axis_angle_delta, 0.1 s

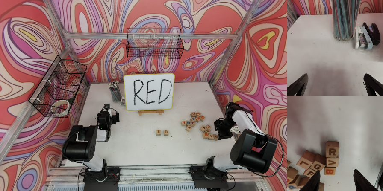R 200 -404 85, -4 -1 -100, -100 8 4, 57. L 380 306 64, 89 7 -46, 5 -100 -5, 94. Camera -133 72 882, 64 -1 -77, -2 -100 0

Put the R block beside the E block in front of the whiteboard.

right position: 0.6 -1.5 -0.5; rotation: 0.20 -0.40 -0.90 4.9; gripper: 5.8
left position: 0.0 0.0 0.0
